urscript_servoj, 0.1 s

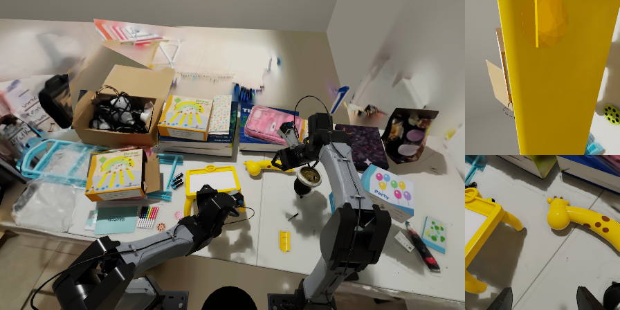R joints -2 103 97 -63 -29 -23, 413 -164 206, 34 47 -81, 50 -82 -26, 55. L joints -44 78 35 8 -50 62, 329 88 145, 91 18 -38, -37 -5 -93, 11. Camera -72 10 849, 62 -1 -79, 2 -100 3
servoj([-0.0365, 1.7946, 1.6976, -1.0934, -0.5012, -0.4086]) # right
rq_move(102) # right
servoj([-0.7746, 1.3682, 0.6104, 0.1369, -0.8661, 1.0874]) # left
rq_move(223) # left

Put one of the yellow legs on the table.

servoj([-0.0562, 1.6490, 1.5519, -1.0094, -0.6821, -0.1775]) # right
servoj([-0.6249, 1.2450, 0.7484, -0.0366, -0.4889, 1.0348]) # left
rq_move(255) # left
